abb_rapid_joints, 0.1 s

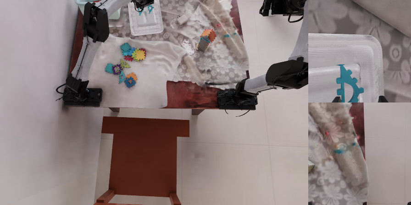R joints -12 78 98 -83 -5 -12, 280 -447 302, 46 -1 -89, 1 -100 2, 95. L joints -31 149 134 -40 1 -43, 546 68 57, 49 -31 -82, 9 -91 40, 39. Camera -272 11 917, 26 2 -97, 3 -100 -1
T_ROB_R: MoveAbsJ [-12.2,77.8,98.1,-83.2,-4.8,-12.0], vmax, fine, tool0;
T_ROB_R: g_MoveTo 94.6;
T_ROB_L: MoveAbsJ [-31.2,148.7,134.4,-40.3,0.6,-43.0], vmax, fine, tool0;
T_ROB_L: g_MoveTo 38.7;

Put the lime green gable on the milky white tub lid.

T_ROB_L: MoveAbsJ [-33.8,133.1,117.5,-40.9,-0.9,-52.5], vmax, fine, tool0;
T_ROB_L: g_MoveTo 32.6;
